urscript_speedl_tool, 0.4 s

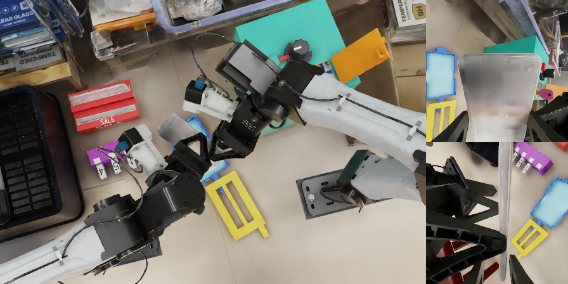R 8 869 134, -53 74 -41, 32 62 72, 30. L -40 880 139, 32 62 72, 54 -75 40, 66. Camera 1157, 0 99 17, 100 0 0

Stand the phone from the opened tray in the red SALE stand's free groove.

speedl(in_tool([0.000, 0.002, 0.015, 0.00, 0.00, -0.01]), a=5) # right
rq_move(171) # right
speedl(in_tool([0.001, -0.003, 0.001, 0.02, 0.00, 0.01]), a=5) # left
rq_move(188) # left
